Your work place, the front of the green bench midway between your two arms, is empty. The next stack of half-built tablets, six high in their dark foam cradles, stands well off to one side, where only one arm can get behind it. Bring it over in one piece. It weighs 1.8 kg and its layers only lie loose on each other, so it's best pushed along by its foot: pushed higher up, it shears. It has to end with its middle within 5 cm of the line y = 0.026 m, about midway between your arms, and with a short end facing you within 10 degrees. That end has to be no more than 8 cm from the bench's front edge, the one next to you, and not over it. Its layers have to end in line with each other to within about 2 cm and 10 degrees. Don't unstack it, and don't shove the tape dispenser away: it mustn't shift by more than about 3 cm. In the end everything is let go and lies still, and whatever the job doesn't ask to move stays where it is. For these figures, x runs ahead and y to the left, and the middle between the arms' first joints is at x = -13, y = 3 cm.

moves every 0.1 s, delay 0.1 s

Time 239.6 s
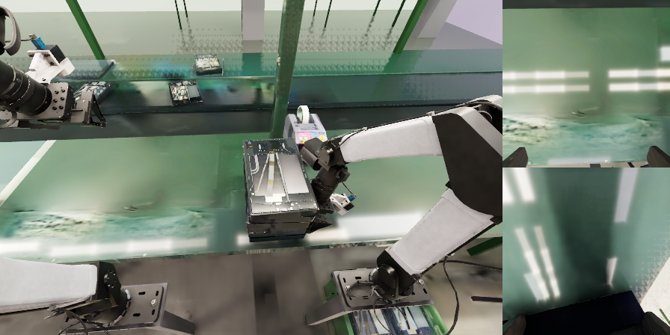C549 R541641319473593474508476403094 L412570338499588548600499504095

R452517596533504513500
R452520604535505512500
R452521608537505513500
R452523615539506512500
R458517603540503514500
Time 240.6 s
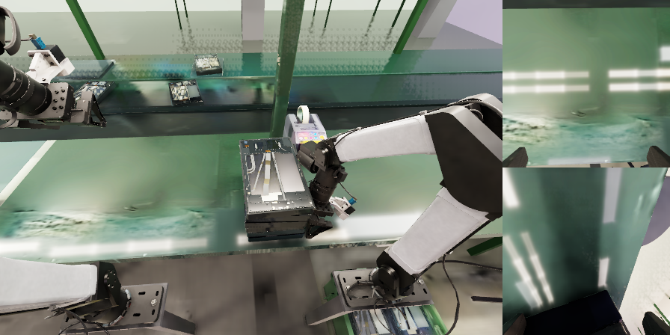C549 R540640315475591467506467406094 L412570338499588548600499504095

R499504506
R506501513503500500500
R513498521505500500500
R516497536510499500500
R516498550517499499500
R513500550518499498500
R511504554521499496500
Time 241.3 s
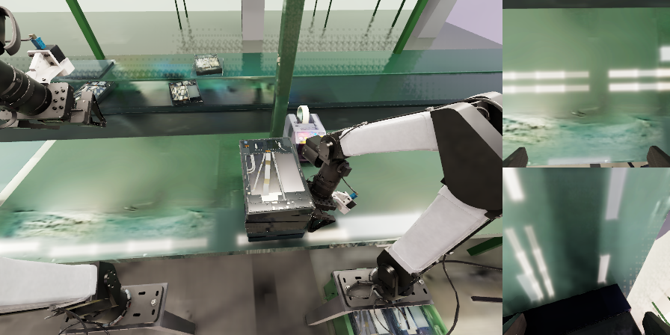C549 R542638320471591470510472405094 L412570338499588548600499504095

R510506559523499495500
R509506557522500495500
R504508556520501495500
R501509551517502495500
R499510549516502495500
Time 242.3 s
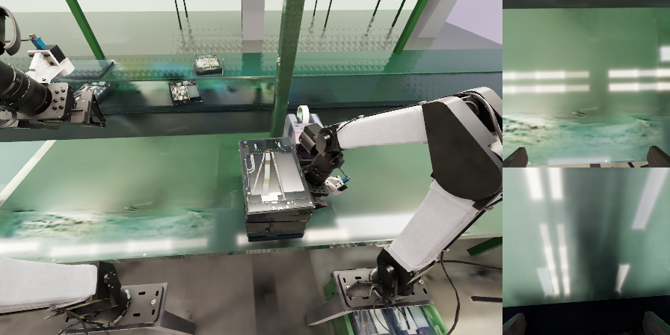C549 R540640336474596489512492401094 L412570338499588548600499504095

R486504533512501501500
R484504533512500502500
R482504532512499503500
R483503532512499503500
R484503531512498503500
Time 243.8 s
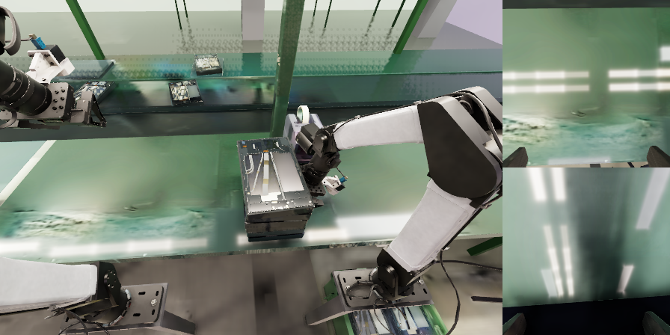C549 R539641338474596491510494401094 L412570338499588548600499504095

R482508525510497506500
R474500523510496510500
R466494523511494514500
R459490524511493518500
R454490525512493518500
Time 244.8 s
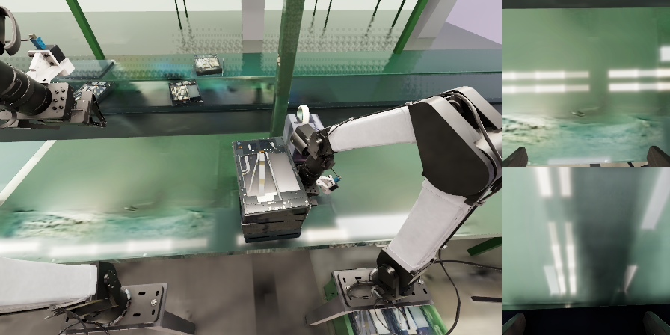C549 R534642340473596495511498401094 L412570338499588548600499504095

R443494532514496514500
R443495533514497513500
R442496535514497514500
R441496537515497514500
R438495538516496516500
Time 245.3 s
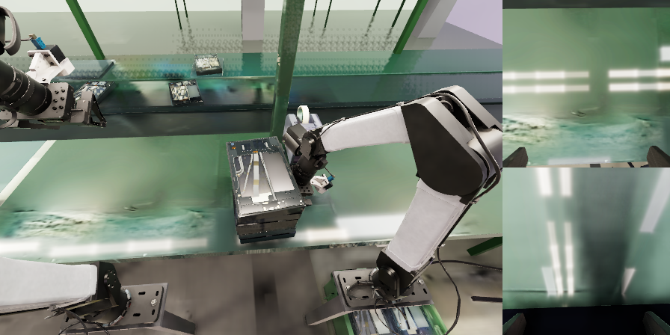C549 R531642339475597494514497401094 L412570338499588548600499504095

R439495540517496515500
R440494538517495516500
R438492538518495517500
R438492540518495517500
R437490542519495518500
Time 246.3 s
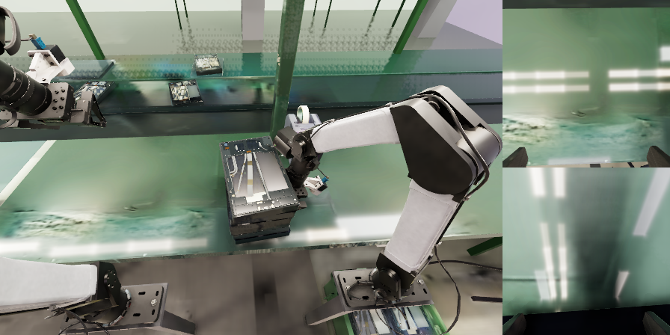C549 R527643337478597491517495402094 L412570338499588548600499504095

R448491545519497519500
R500500500500500500500
hold
R499500501
R498500502
R498500502
R498500503
R497500503
R498500503
R498500503
R498500503
R498500503
R498500503
R498500503
R498500503
R498500503
R498500503
R498500503
R498500503
R498500503
R498500502
R499500502
R499500502
R499500502
R499500502
R499500502
R499500502
R499500502
R499500502
hold
R510498503
R521497505
R537486507
R551475508
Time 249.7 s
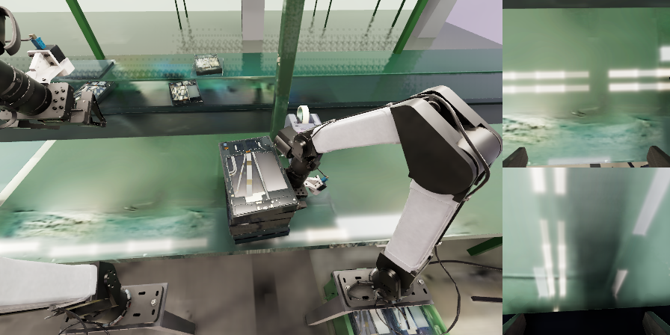C549 R526643337476597491519495402094 L412570338499588548600499504095

R556460506500502496500
R554452498498501494500
R538464493496500493500
R527480490495500493500
R521495486494500492500
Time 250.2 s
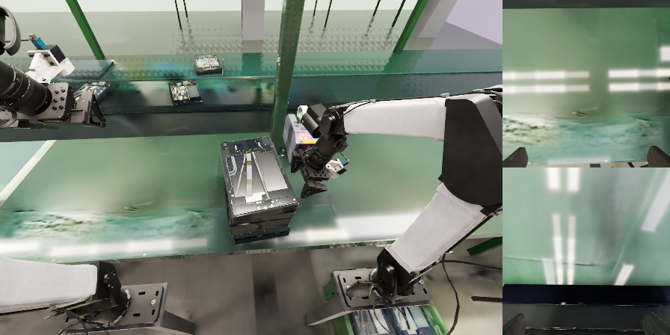C549 R538629344470595497518503402094 L412570338499588548600499504095

R520501487494502492500
R519500491495503493500
R519500493496503493500
R517500494497503494500
R513499497498502495500
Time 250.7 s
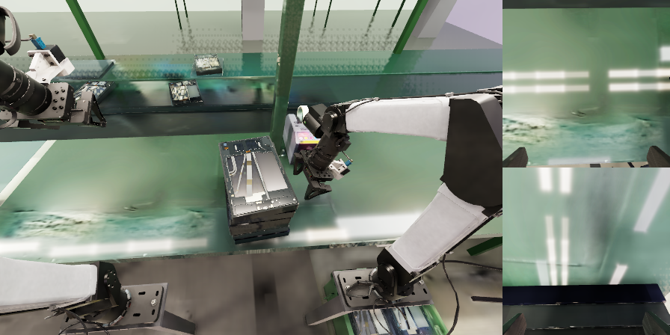C549 R541628341472596492520497402094 L412570338499588548600499504095

R508499499500501496500
R504498500
R501498502
R500498502
R499499502
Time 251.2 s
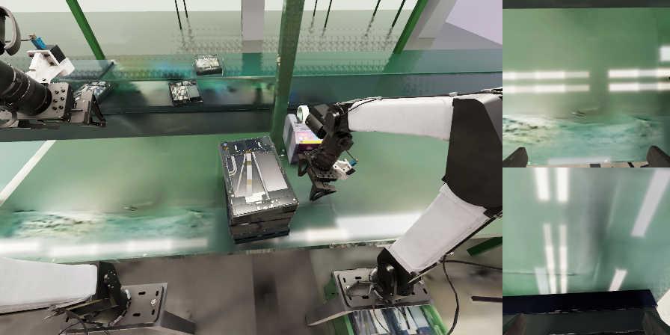C549 R544628340476597491519496402094 L412570338499588548600499504095

hold
hold
hold
hold
hold
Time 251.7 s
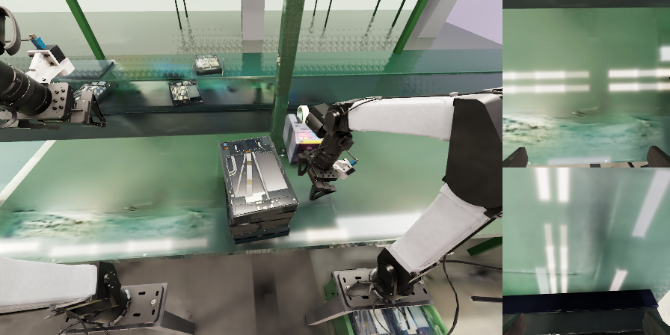C549 R544627340476597492519496402094 L412570338499588548600499504095

hold
hold
hold
hold
hold
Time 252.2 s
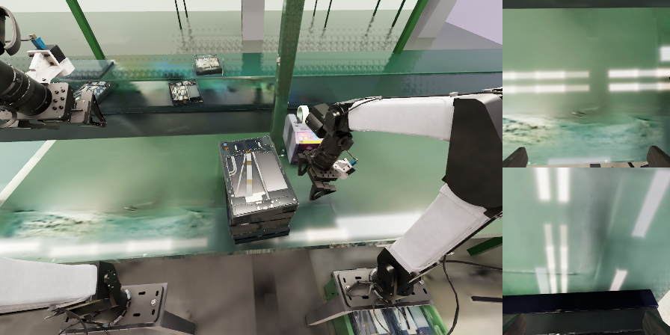C549 R544627340476597492519496402094 L412570338499588548600499504095

hold
hold
hold
hold
hold
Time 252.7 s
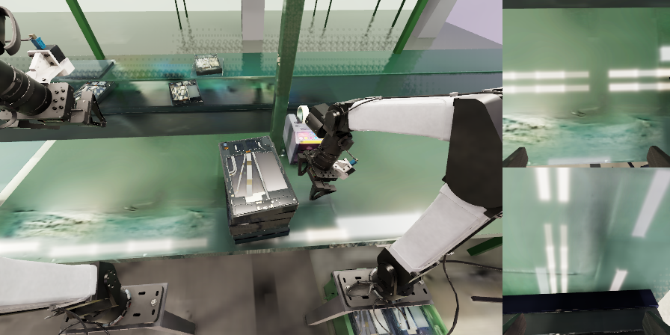C549 R544627340476597492519496402094 L412570338499588548600499504095

done
